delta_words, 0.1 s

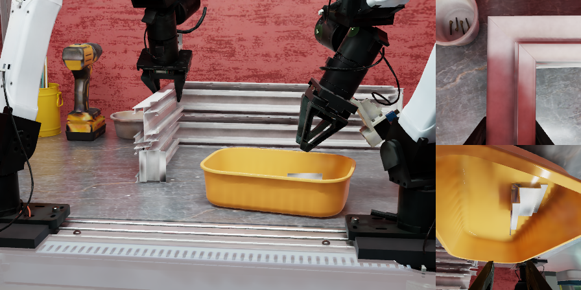R 142 242 1006, -47 88 2, 3 4 -100, 31. L -101 220 1316, 4 90 44, 99 3 -14, 37. Camera 351, 0 24 97, 100 0 0

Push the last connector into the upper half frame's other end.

R right 7 down 4 near 5 tipnear 2 cw 1 tipright 2 open 1 L right 2 down 2 away 5 ccw 1 close 37
